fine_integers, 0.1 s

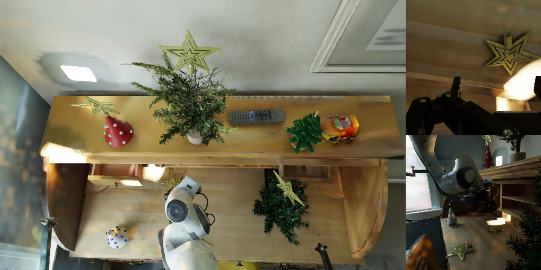R 601 256 148, 43 12 -89, -36 93 -5, 83. Camera 295 53 1413, 40 12 -91, 20 -98 -4
60060,25611,14783,-5074,26286,503,8280

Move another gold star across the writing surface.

60984,27925,10393,-6270,26200,1173,8280
